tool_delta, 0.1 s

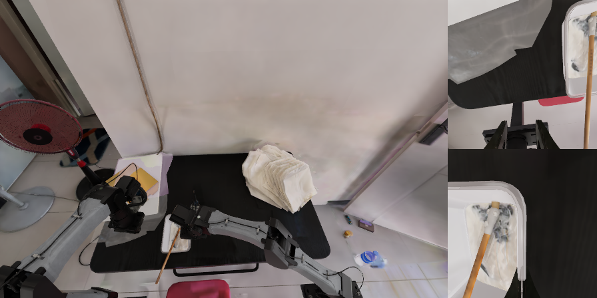R -138 850 312, -28 94 19, 96 28 6, 3. L -331 738 282, 0 100 -1, 99 0 -12, 30. Camera 894, 0 73 69, 100 -1 0

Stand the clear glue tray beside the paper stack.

R500501503499500500497 L500500500500500500499
